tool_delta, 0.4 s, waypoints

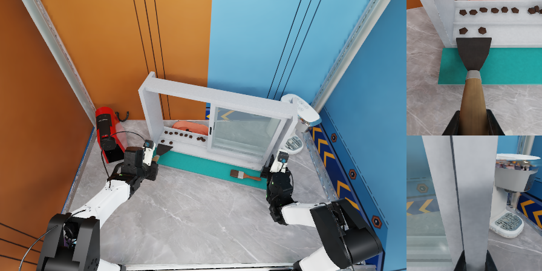R 318 740 474, 24 10 97, 97 0 -24, 17. L -189 786 461, 17 70 69, 97 1 -25, 27. Camera 901, 3 78 62, 100 -3 0

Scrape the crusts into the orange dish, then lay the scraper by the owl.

R502497499502501501483 L492501517500504500473
